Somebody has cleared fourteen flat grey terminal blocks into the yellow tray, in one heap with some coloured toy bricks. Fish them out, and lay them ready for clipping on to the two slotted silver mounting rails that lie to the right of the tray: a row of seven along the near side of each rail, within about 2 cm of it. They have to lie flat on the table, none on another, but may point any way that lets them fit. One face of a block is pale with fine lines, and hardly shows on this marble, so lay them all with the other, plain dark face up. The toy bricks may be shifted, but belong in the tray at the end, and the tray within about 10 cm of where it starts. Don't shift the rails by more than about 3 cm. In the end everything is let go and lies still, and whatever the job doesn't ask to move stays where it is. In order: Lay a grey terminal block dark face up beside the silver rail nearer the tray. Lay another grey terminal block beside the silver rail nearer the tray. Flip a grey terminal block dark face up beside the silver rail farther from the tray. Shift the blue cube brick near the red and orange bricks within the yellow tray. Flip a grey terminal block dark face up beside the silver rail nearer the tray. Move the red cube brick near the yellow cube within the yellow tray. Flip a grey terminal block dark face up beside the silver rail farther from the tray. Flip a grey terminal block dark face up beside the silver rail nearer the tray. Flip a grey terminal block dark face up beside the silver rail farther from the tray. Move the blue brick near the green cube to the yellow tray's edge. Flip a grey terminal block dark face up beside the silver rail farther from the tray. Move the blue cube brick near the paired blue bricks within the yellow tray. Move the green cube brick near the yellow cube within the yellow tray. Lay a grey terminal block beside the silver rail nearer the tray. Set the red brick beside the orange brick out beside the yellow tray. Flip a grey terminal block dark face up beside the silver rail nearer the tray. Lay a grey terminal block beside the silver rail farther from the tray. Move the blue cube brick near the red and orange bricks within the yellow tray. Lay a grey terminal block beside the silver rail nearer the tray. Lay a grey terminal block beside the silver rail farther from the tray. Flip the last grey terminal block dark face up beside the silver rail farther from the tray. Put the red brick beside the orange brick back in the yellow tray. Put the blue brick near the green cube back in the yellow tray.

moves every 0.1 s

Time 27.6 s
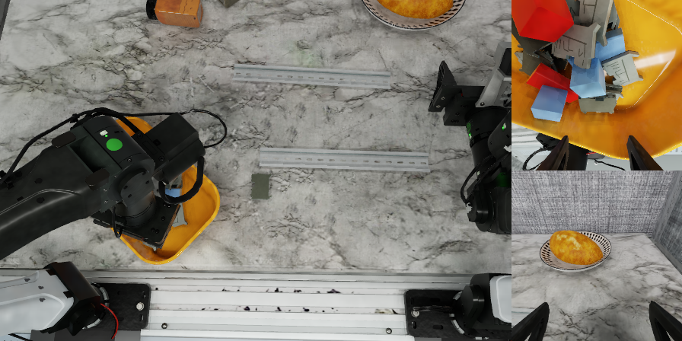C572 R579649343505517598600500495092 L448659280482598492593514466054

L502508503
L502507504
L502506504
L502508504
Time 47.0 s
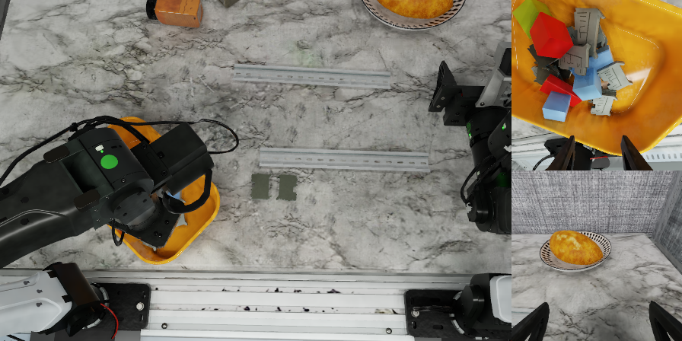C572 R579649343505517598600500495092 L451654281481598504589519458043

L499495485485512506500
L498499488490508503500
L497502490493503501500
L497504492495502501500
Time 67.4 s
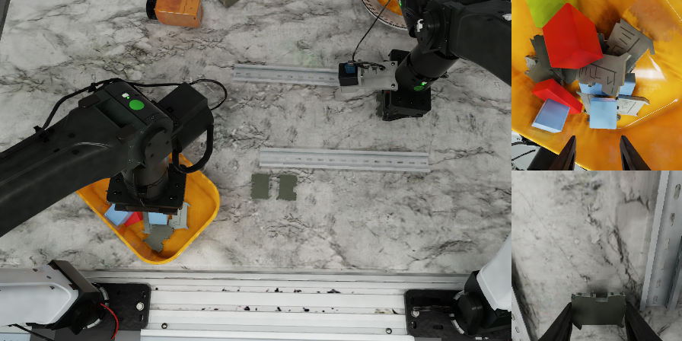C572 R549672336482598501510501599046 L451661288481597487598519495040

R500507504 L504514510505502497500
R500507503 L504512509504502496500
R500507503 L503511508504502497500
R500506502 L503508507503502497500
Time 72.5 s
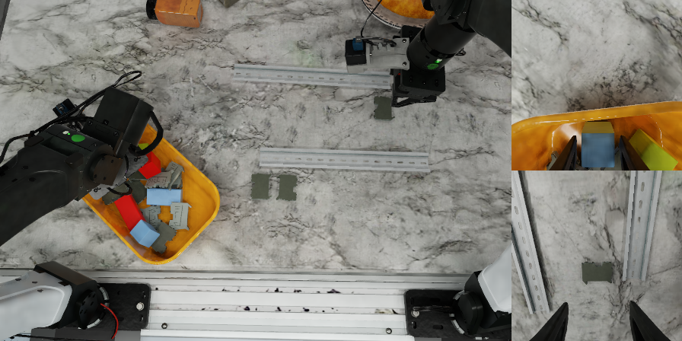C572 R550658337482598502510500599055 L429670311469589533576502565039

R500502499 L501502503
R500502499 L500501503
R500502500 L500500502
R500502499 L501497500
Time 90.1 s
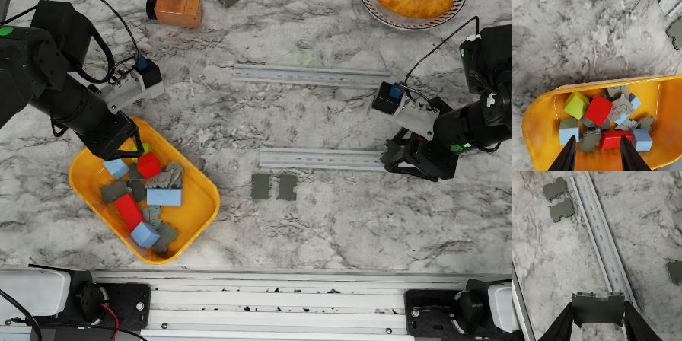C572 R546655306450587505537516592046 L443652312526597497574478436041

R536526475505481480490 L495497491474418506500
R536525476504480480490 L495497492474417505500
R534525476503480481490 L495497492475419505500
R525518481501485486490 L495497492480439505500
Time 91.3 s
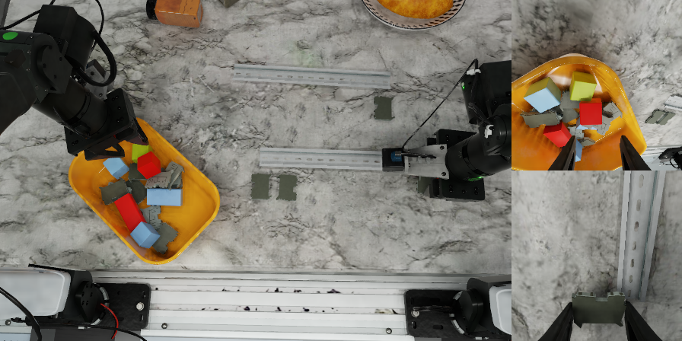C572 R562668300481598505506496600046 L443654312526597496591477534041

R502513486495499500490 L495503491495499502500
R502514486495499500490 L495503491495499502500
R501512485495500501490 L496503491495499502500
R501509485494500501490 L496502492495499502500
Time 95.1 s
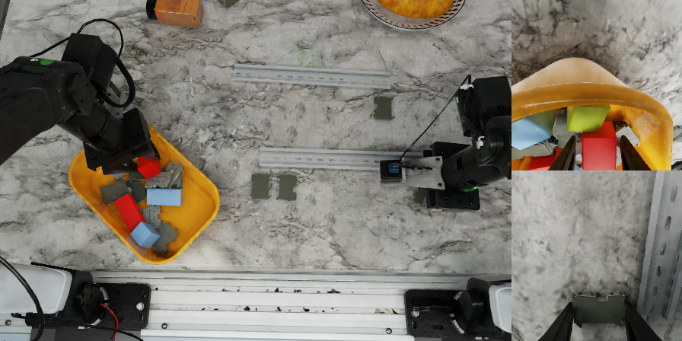C572 R562675297480598502506499600046 L445667310525597494591479536041

hold
hold
R500500500499500500514 L500500500499500500479
R500500500499500500509 L500500500499500500479
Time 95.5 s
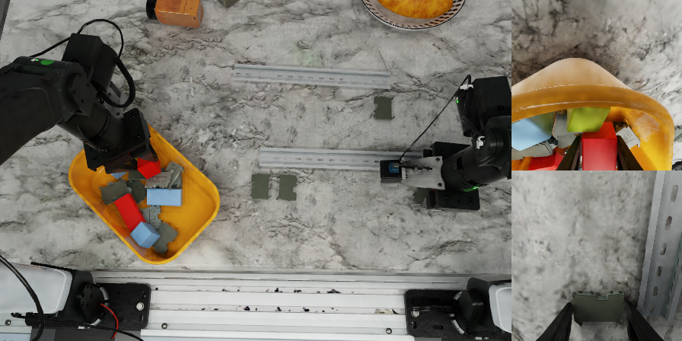C572 R562675297480598502506500600052 L445667310525597493591479536030

R500500500500500500506 L500500500500500500488
L500499500500500500491
L500499500500500500491
L500499500500500500491
hold
R501491500 L500489499
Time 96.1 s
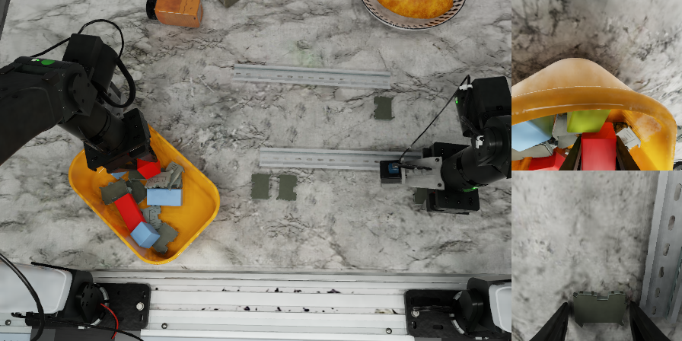C572 R562675297480598501506500600055 L445667310525597493591479536028

R501484500 L501479497
R503471500 L505471494504507501490
R503461502 L510465492509514502490
R504463505 L515466488512520503490
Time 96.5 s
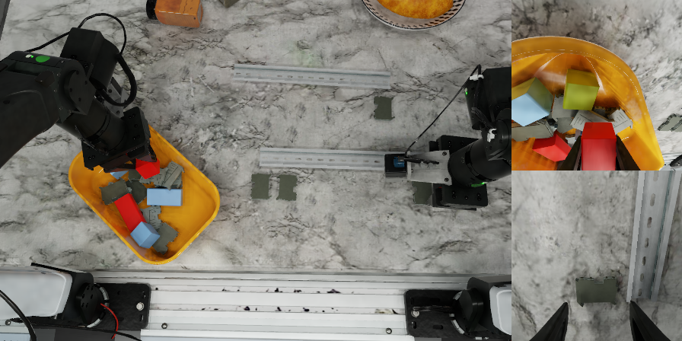C572 R562667298480598504506498600055 L447661308523597495593479529028

R504470504 L516470487513523503490
R502477512497498500500 L517477486513524504490
R501479522497498500500 L518482486514524504490
R500486520497498500500 L520490484515524504490
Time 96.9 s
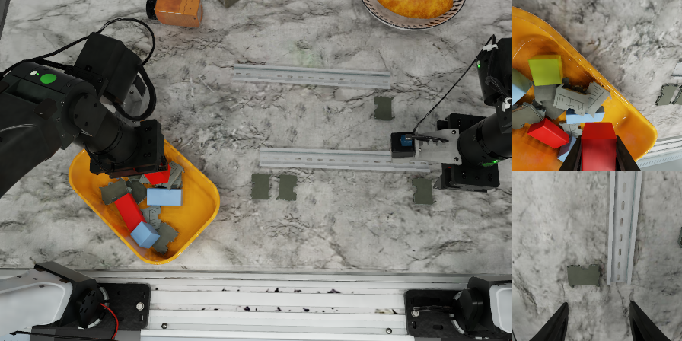C572 R563660304480598503506498600055 L454654302520598502598480502028

R500492511 L520497483515524504490
R501497499 L518506485515523504490
R501498497 L518510491516523504490
R501498500 L517515496517523503490
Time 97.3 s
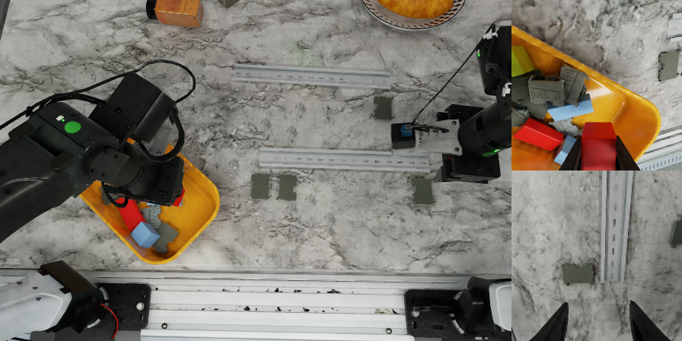C572 R563659305480598501506500600055 L459657294516598507596486475028

R501498501 L517518499518523502490
R500498502 L516520503519524501490
R500498502 L517520506520524500490
L516516511518520499490
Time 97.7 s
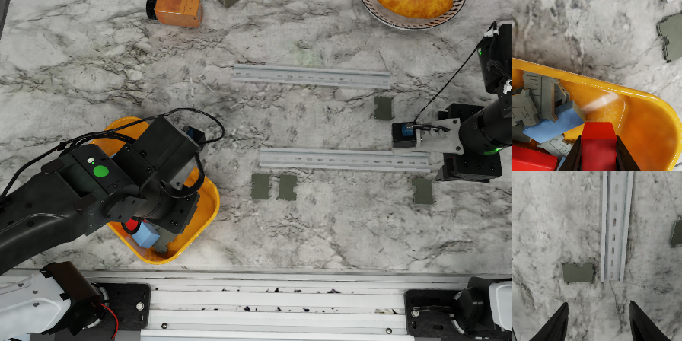C572 R563658305480598501505500600055 L462666289515598514587494452028

L516513514516516498490
L515509516514512497490
L513509514512510498490
L511507512509508498490
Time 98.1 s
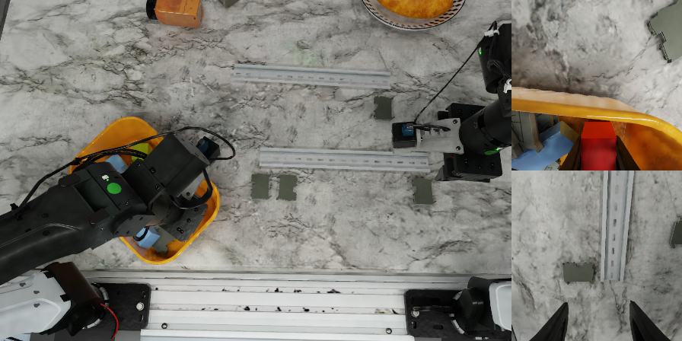C572 R563658305480598501505500600055 L464671291517596521581498441028

L510504511508506498490
L507503508506504498490
L504503505504503499490
L502503503503503500514
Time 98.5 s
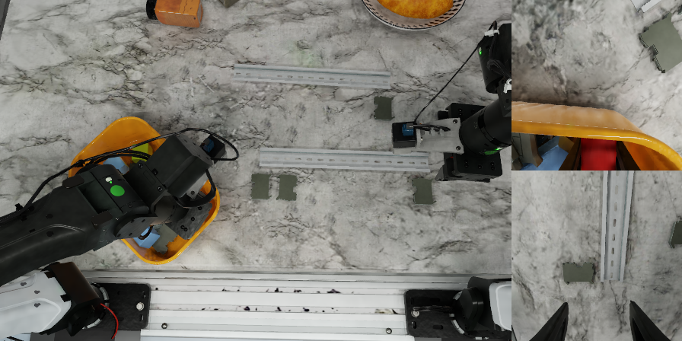C572 R563658305480598501505500600055 L466671293519595525579500439029

L501503502502502500510
L501503502502502500507
L503499504502502499500
L504497504502501498500
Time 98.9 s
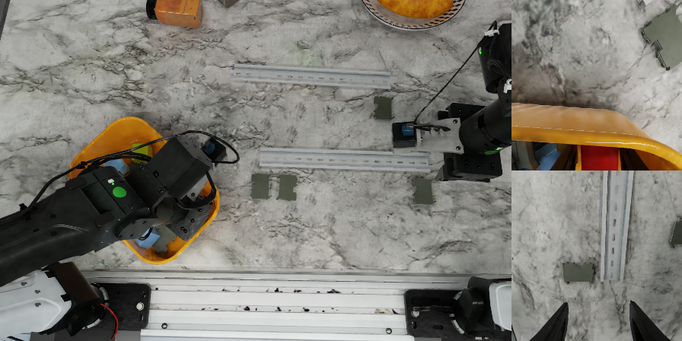C572 R563658305480598501505500600055 L466672293519595525578501438038

L503498503
L501495501
L499491499
L497485497
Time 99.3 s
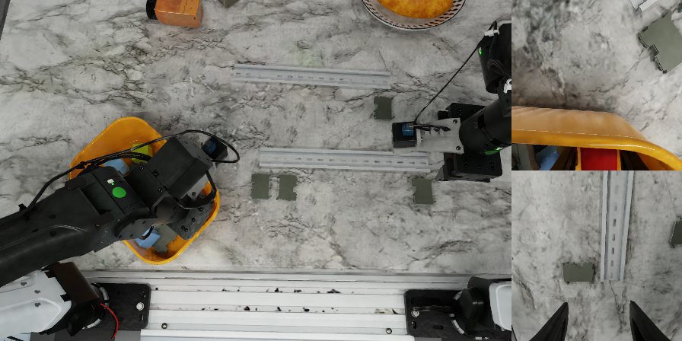C572 R563658305480598501505500600055 L466672293520595525578500437038

L496479495
L493475496
L490473498
L483475501495495499520
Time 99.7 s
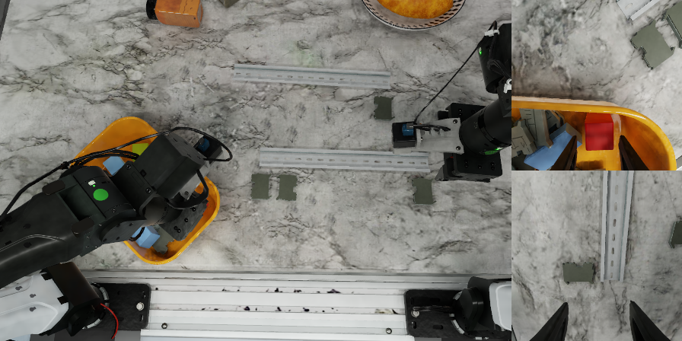C572 R563658305480598501505500600055 L465665293521594527578500437042

L478478503491491497520
L476481504487487494512
L478482502485487492500
L481483501483487490500
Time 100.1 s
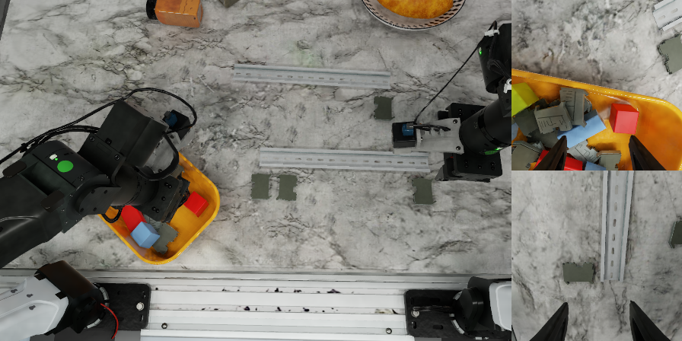C572 R563658305480598501505500600055 L457660297521595522587492451058

L483482501483487489500
L484484500482486489500
L485484499482486488500
L485484499482486488500
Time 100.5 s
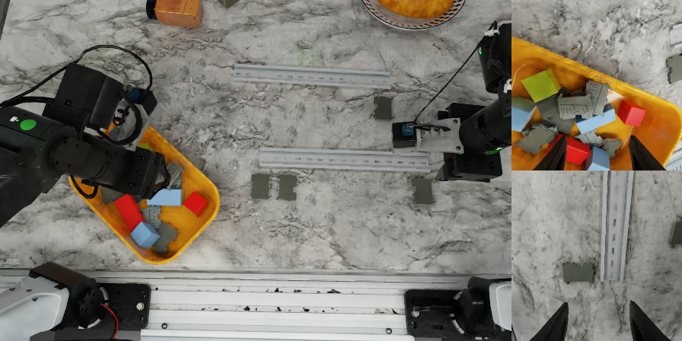C572 R563658305480598501505500600055 L450656301526596512593479470058

L486483499483487487500
L493487496486491490500
L495487495488493490500
L496487495489493491500
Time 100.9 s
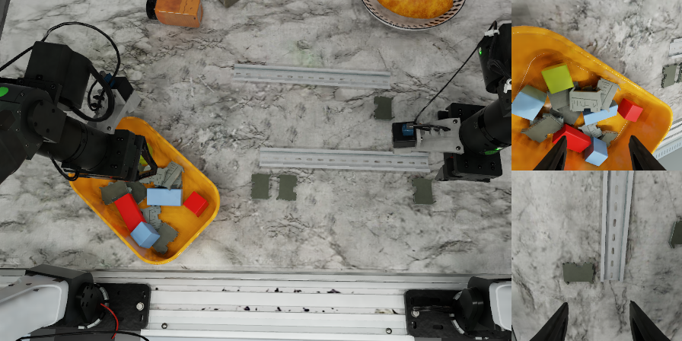C572 R563658305480598501505500600055 L445654303532595505594469483058

L493486498489491491500
L495488498491493492500
L500493496493496493500
L503498494495498495500
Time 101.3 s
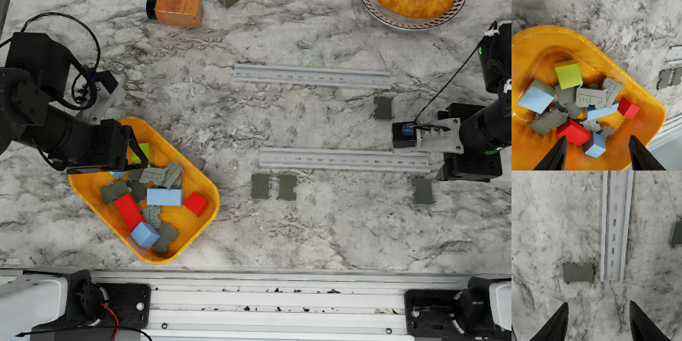C572 R563658305480598501505500600055 L443652304535594501593465492058

L504501494496499496500
L504504495496499496500
L504506495496499496500
L504504494496499496500
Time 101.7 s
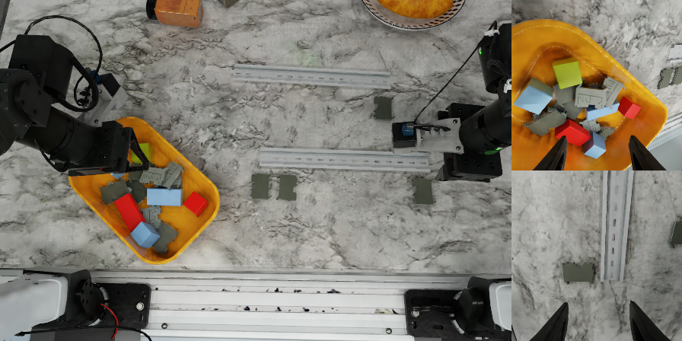C572 R563658305480598501505500600055 L443654303536593500593464492058

L503501495497499496500
L503499496498499496500
L503499495498499496500
L503499495497499497500
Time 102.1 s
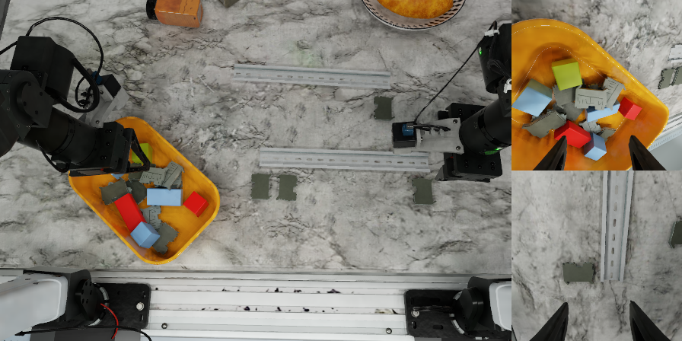C572 R563658305480598501505500600055 L443654303536593500593464492058

L503498495497499497500
L502498496498499497500
L502499497498499498500
L501499497
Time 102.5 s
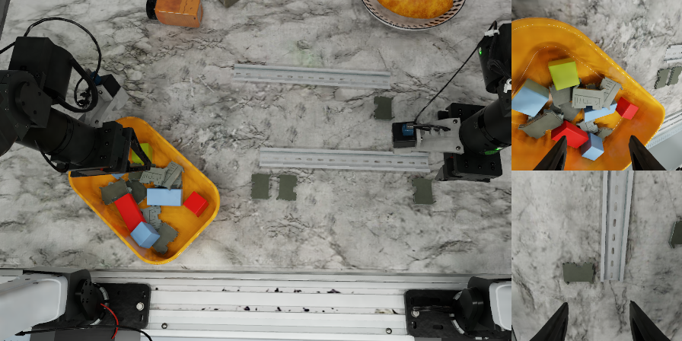C572 R563658305480598501505500600055 L444654303538592500592462493058

L501500497
L500500498
hold
hold
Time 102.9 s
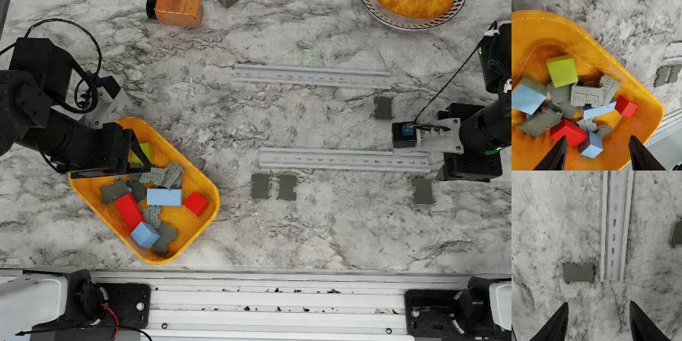C572 R563658305480598501505500600055 L444654302539592498592461494058

hold
hold
L498508503505505504500
L496515506509510508500
L499524507510512509500
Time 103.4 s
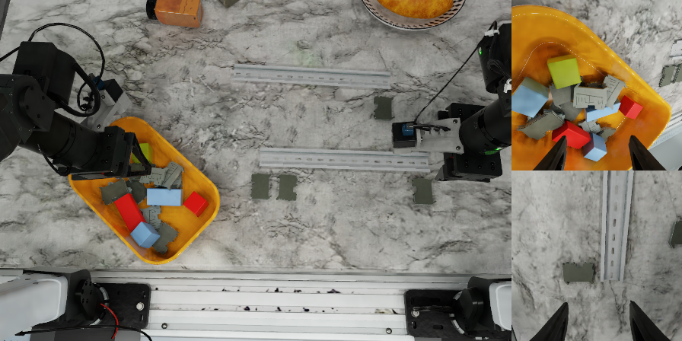C572 R563658305480598501505500600055 L443657302536593498593464490058

L502525510511511508500
L503520512510508506500
L503517512509505505500
L503515512507503503500
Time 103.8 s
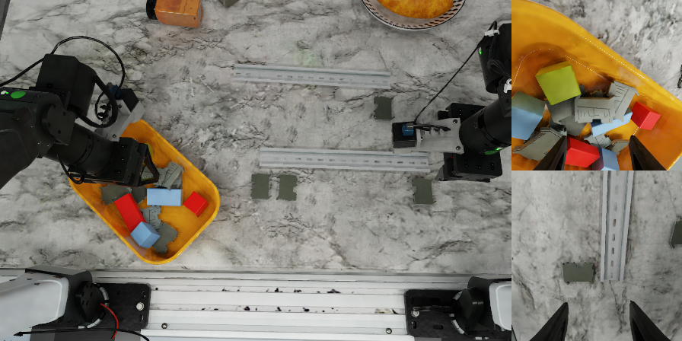C572 R563658305480598501505500600055 L445663302532595501593468481058

L504515510505502503500
L503513509504501502500
L502510508504501502500
L502509507504500502500
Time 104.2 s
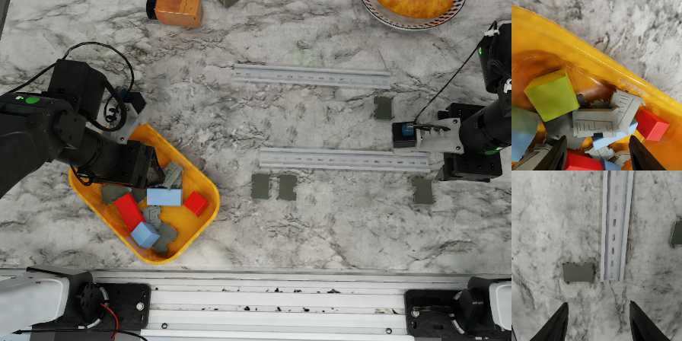C572 R563658305480598501505500600055 L446666303532595501593469479058

L502509506503500502500
L503510506502500502500
L502510506
L501507505503500502500
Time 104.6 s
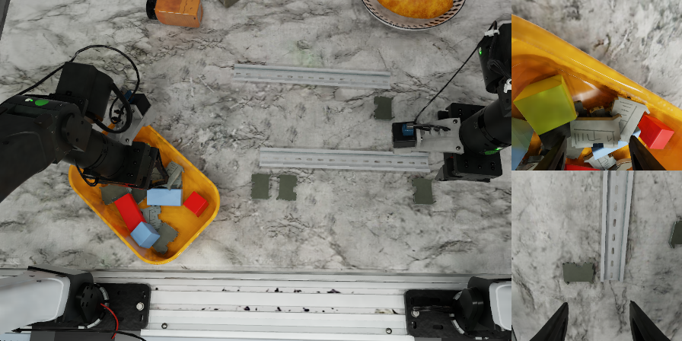C572 R563658305480598501505500600055 L447669303532595501593469479058

L500504505503500502500
L500502505503500502500
L500501505503500501500
L500501505503500501500
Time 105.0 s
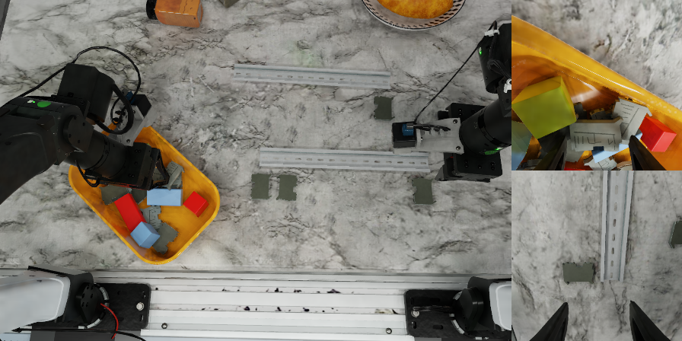C572 R563658305480598501505500600055 L447669303532595502593469479058

L499501504
L499501503
L499501502
L499501502
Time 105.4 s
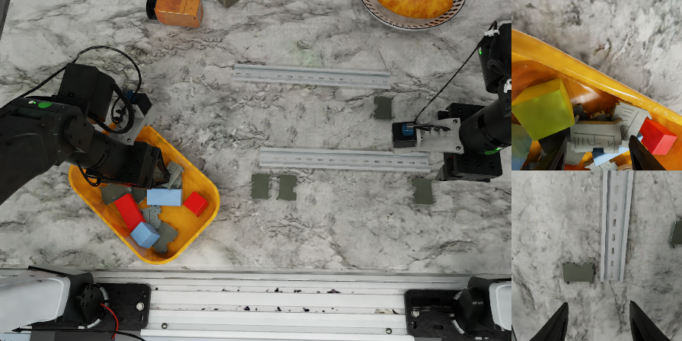C572 R563658305480598501505500600055 L447670304531595503593470478058

hold
hold
hold
R492495502502502504500 L500500500500500501479
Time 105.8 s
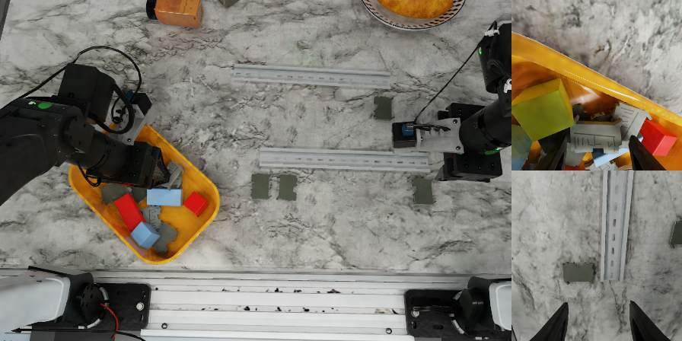C572 R563658305480598501505500600055 L447670304531595504593471478054

R484490503503504508500 L500500500500500501479
R475484505505507515500 L500490500500500500488
R470479507506510520500 L500479500499499499491
R466476507507510524500 L504468502499495492491
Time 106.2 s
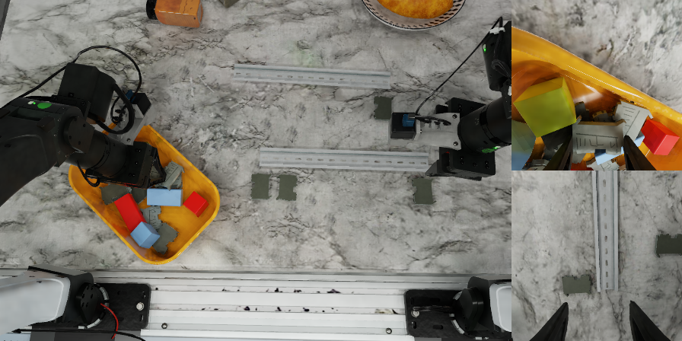C572 R558655307469595507512497599055 L447668304530595504593472478046

R464477507506510526500 L508459505500491486491
R463478505505509527500 L514458504499488479490
R462480503503509528500 L519459503497487476490
R463481502502508529500 L525461504496488473490
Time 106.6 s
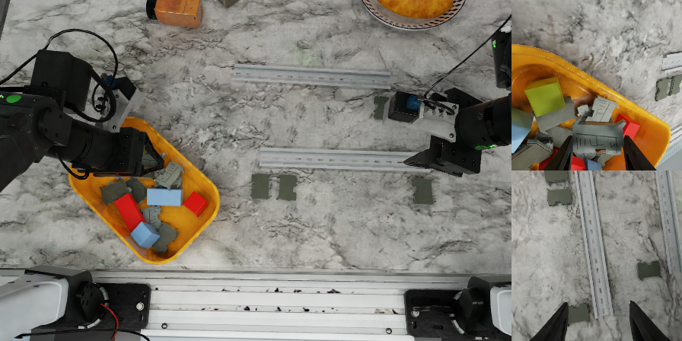C572 R549648309448584516522495597055 L449658306543590509590458488046

R463479503501507530500 L530462506496489471490
R462478505502506531500 L532462509496490470490
R462476505502505531500 L534461512497491469490
R462475505502504531500 L535460515497492469490
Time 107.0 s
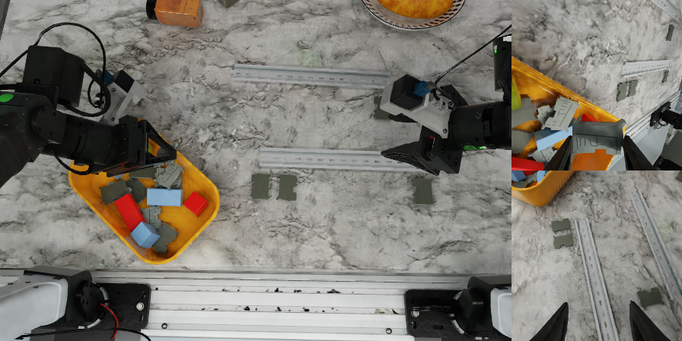C572 R540643311429567522530500595055 L457651307563577509578437500046

R461473505502503531500 L536459517498493468490
R462472505502502531500 L536459517497494468490
R463471506502501531500 L536460516496495468490
R464469507502500531500 L537463514495497468490
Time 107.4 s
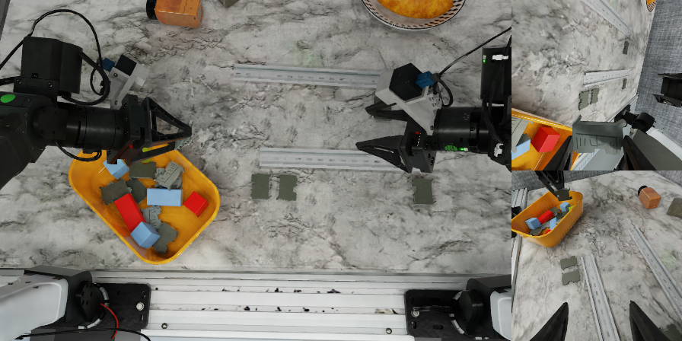C572 R530639312415546525533510594055 L466643312580559513558419509046

R464467507502500530500 L536465512494499468490
R464465507503499528500 L535465512493500468490
R465463507503498526500 L534463513494501469490
R467463508504498525500 L534462514495502471490
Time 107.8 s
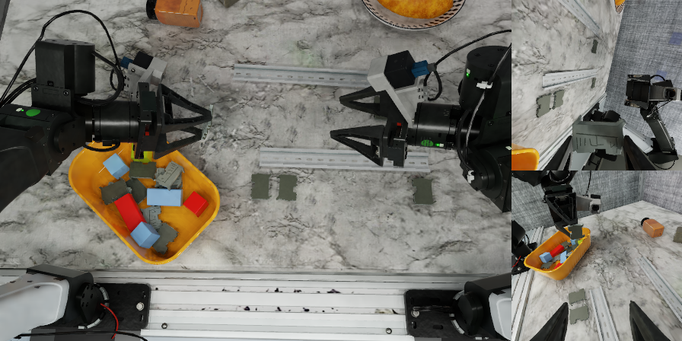C572 R520633315406524525530519594055 L476637314592537512535408518046

R468464507503498524500 L534460514496503473490
R470466505504498523500 L531460514497503476490
R474467504504499521500 L527461512498503479490
R480469503505500518500 L521464510500503483490
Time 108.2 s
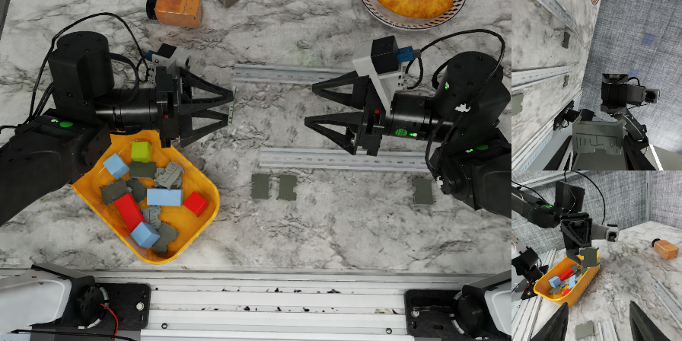C572 R511628317403507521522526594055 L485630318598519510516405525046

R484472502505501516500 L517469508501503486490
R486476501505502513500 L513474505501503488490
R488481501504502511500 L511479503501503490490
R490483501504502510500 L509483502502503492490
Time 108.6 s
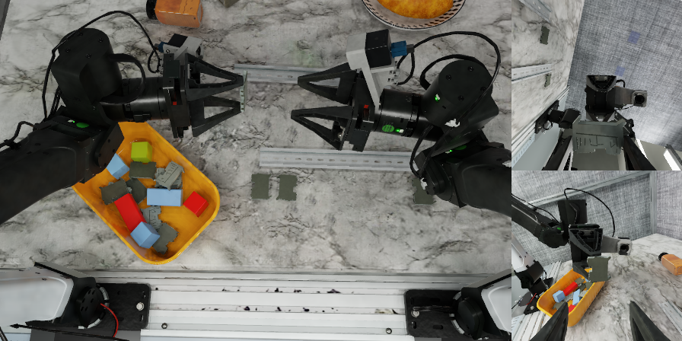C572 R507624317402497520519527595055 L489625320599510509507404528046

R491485502504502509500 L508484502502503493490
R491485502504502508500 L508486502502503494490
R490484502504502508500 L508487502502503494490
R492483502505502507500 L507488502502502495490
